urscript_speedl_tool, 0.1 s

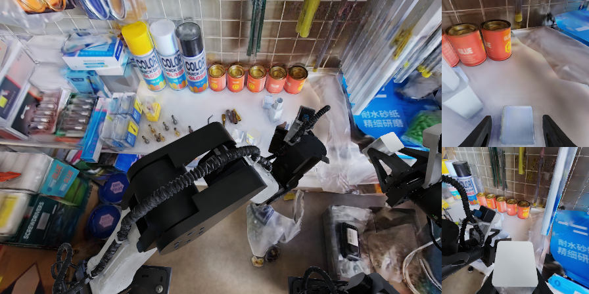R 287 385 187, -35 24 90, 93 -1 37, 30. L 184 525 326, 34 33 88, 93 1 -36, 55. Camera 549, -3 89 46, 100 3 0

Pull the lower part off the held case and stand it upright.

speedl(in_tool([-0.006, -0.011, 0.019, -0.02, -0.06, 0.01]), a=5) # right
rq_move(255) # right
speedl(in_tool([0.006, -0.001, 0.002, 0.00, 0.00, 0.00]), a=5) # left
rq_move(105) # left
